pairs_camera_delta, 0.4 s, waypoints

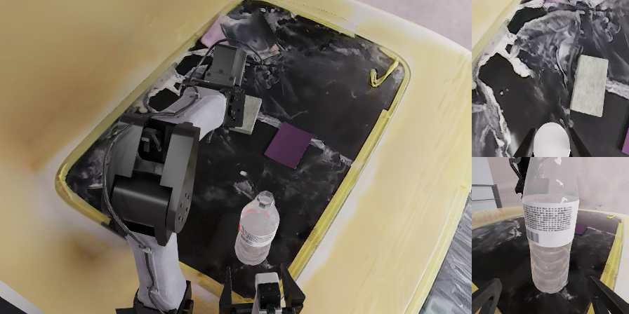R 35 199 871, -9 -82 57, 99 -4 10, 91. L -40 -97 1046, -6 -4 100, 99 9 7, 30. Camera 886, 0 -62 -78

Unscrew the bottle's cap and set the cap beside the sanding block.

R: position x=+6 y=+10 z=-49 rotation rx=+1.5 ry=+0.5 rz=+1.0 grip=+1 | L: position x=+0 y=-42 z=+59 rotation rx=+5.6 ry=+3.8 rz=+0.1 grip=-18
